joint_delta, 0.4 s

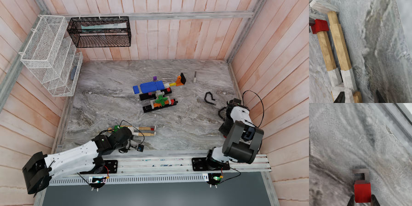R joints -26 81 44 -57 12 110, 159 -421 34, -17 -16 -97, -71 71 1, 19. L joints -58 50 21 -27 -7 57, 138 124 44, 39 -39 -83, -81 28 -51, 34. Camera -148 -5 966, 49 0 -87, -2 -100 -1

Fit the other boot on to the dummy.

R503490519471503506481 L513511519482517487500
